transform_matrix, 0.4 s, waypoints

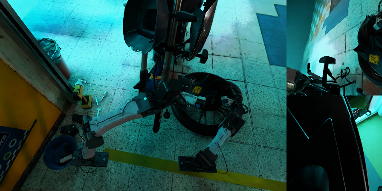R 530 -603 257, 89 40 22, 1 -50 87, 92. L 269 -204 676, 56 -76 -33, -50 1 -87, 92. Camera -105 -13 1268, 49 3 -87, 5 -100 -1
right matrix: -0.456 0.009 0.890 0.530 0.769 -0.499 0.399 -0.603 0.448 0.867 0.220 0.257; gripper: 0.092
left matrix: -0.660 -0.499 0.562 0.269 -0.652 0.009 -0.758 -0.204 0.373 -0.867 -0.331 0.676; gripper: 0.092

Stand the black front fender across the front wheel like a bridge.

right matrix: -0.412 0.167 0.896 0.449 0.777 -0.448 0.441 -0.621 0.475 0.878 0.055 0.261
left matrix: -0.661 -0.498 0.561 0.269 -0.651 0.008 -0.759 -0.204 0.373 -0.867 -0.330 0.676
